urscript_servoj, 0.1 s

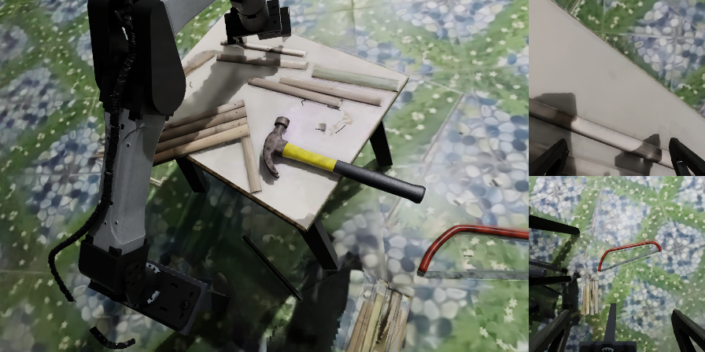R joints -13 78 98 -84 -6 -11, 278 -354 299, 46 0 -89, -1 -100 -1, 93. L joints -3 146 131 -57 -8 -25, 566 307 25, 31 13 -94, 39 -92 0, 93. Camera 56 0 547, 33 30 -89, 36 -91 -17
servoj([-0.2220, 1.3586, 1.7152, -1.4615, -0.1064, -0.1834]) # right
rq_move(0) # right
servoj([-0.0475, 2.5559, 2.2930, -1.0002, -0.1446, -0.4285]) # left
rq_move(1) # left

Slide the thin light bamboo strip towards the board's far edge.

servoj([-0.0446, 2.5707, 2.2807, -0.9868, -0.1374, -0.4187]) # left
rq_move(0) # left
